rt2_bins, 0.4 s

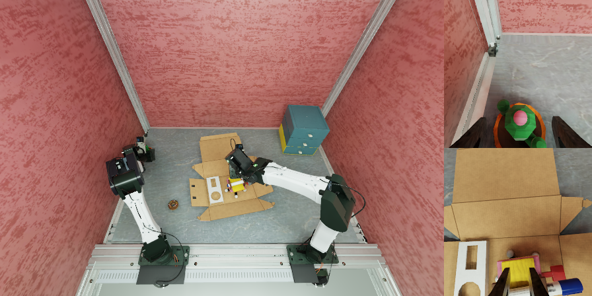R 336 -2 150, 62 12 -78, 14 -99 -5, 18. L 535 506 34, 88 3 -47, 3 -100 0, 71. Camera -130 85 869, 64 -2 -77, -1 -100 2

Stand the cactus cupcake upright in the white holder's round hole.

0 153 100 127 131 139 130 248 128 128 128 128 128 128 59
